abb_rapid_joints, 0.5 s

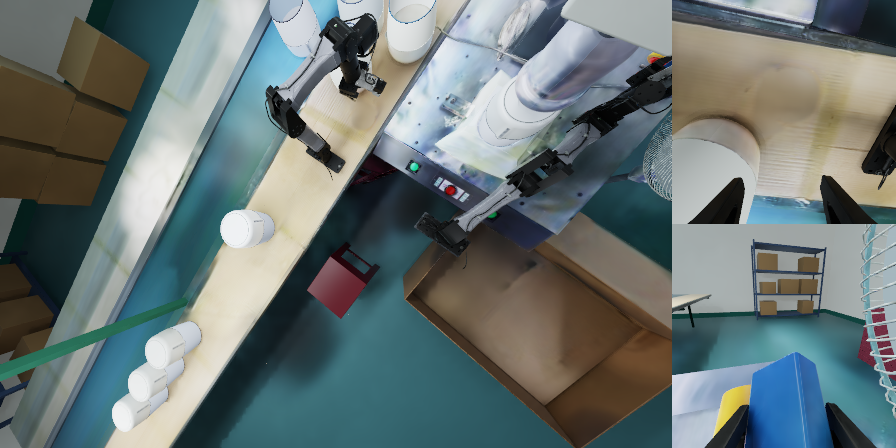R joints -13 169 144 30 3 -2, 744 -503 117, 95 -30 9, -30 -95 3, 53. L joints -12 88 87 -89 1 68, 251 260 169, -1 0 -100, -98 -18 1, 57. Camera -46 -136 969, -18 21 -96, 55 -78 -28
T_ROB_R: MoveAbsJ [-13.2,168.9,144.5,30.1,3.2,-2.2], vmax, fine, tool0;
T_ROB_R: g_MoveTo 53.0;
T_ROB_L: MoveAbsJ [-11.9,87.7,86.7,-88.9,0.6,67.8], vmax, fine, tool0;
T_ROB_L: g_MoveTo 56.7;

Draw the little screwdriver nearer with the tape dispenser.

T_ROB_R: MoveAbsJ [-13.1,156.4,122.8,33.9,3.4,-2.2], vmax, fine, tool0;
T_ROB_R: g_MoveTo 32.4;
T_ROB_L: g_MoveTo 57.1;
